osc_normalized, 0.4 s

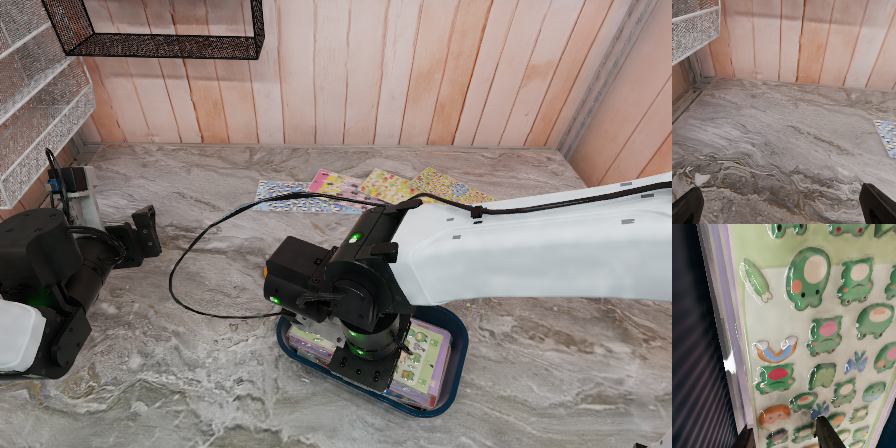R 191 -51 59, 22 -16 -96, 87 -42 27, 34. L 384 320 126, 98 8 -19, 9 -99 6, 91. Camera -48 25 534, 71 -5 -70, -3 -100 4

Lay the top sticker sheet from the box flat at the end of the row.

[-0.017, 0.010, -0.025, -0.003, -0.010, -0.004, 0.41, 0.000, 0.000, 0.000, 0.000, 0.000, 0.000, -1.00]
